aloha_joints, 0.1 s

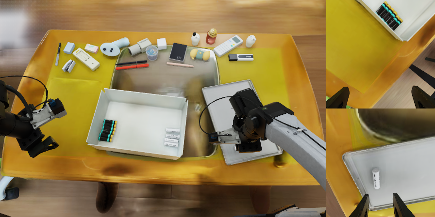R joints 16 88 58 -57 7 -73, 262 -253 73, 8 -10 -99, 100 0 8, 36. L joints 16 89 79 -75 16 73, 291 348 165, 16 -24 -96, -84 -54 0, 91. Camera 36 21 818, 44 -3 -90, -6 -100 0
[0.287, 1.561, 1.387, -1.310, 0.283, 1.280, 0.99, 0.284, 1.540, 1.019, -0.996, 0.117, -1.279, 0.39]

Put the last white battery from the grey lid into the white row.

[0.287, 1.561, 1.387, -1.310, 0.283, 1.280, 1.00, 0.258, 1.584, 0.990, -0.970, 0.136, -1.323, 0.39]
